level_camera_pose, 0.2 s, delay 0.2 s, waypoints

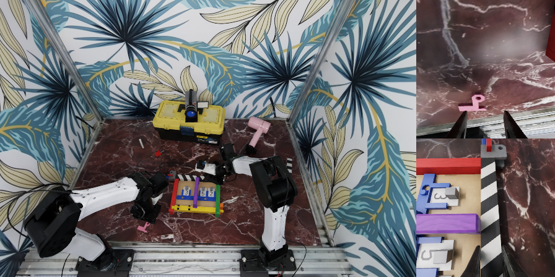R -1 872 446, -70 72 4, 5 -1 100, 22. L -229 855 247, -4 98 -19, 95 -2 -30, 41. Camera 898, 1 79 62, 100 -2 0
R500718361430572504505499600022 L443714312496598481595498470041

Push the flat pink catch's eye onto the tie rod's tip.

R500718361430571505506498600009 L442715311495598481595499470040
